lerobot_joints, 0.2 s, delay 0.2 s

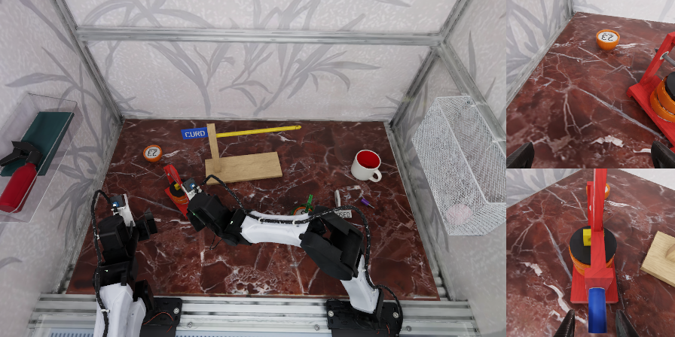R joints 66 119 81 2 19 13, 287 186 117, 63 55 -55, 67 -75 1, 35. L joints 14 27 12 -15 -1 -1, 240 366 124, 84 22 -49, 26 -97 0, 96. Camera -146 6 945, 57 0 -82, 2 -100 1
{"right_j1.pos": 65.6, "right_j2.pos": 119.2, "right_j3.pos": 80.8, "right_j4.pos": 2.3, "right_j5.pos": 19.4, "right_j6.pos": 13.3, "right_grip.pos": 37, "left_j1.pos": 14.0, "left_j2.pos": 26.6, "left_j3.pos": 12.2, "left_j4.pos": -14.6, "left_j5.pos": -0.9, "left_j6.pos": -1.3, "left_grip.pos": 100}

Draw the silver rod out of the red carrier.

{"right_j1.pos": 65.0, "right_j2.pos": 122.2, "right_j3.pos": 82.0, "right_j4.pos": 5.2, "right_j5.pos": 18.3, "right_j6.pos": 12.4, "right_grip.pos": 37, "left_j1.pos": 14.0, "left_j2.pos": 26.6, "left_j3.pos": 12.2, "left_j4.pos": -14.6, "left_j5.pos": -0.9, "left_j6.pos": -1.3, "left_grip.pos": 100}
